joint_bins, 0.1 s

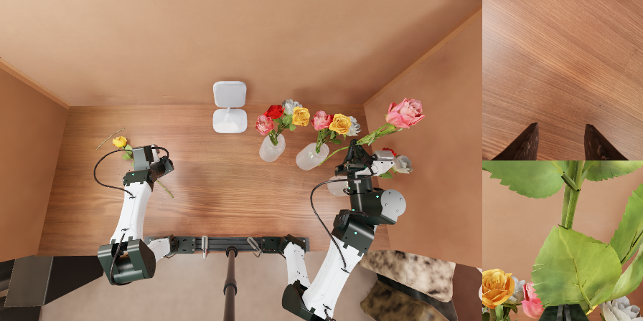R joints -26 61 72 -13 -27 1, 337 -348 470, 100 0 -1, 0 -100 -5, 3. L joints 10 87 57 -37 10 -22, 342 276 128, 42 -9 -90, 43 -86 28, 33. Camera 149 -7 998, 24 -4 -97, 1 -100 4

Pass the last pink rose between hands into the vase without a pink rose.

107 124 128 123 120 129 0 134 134 136 108 123 123 94
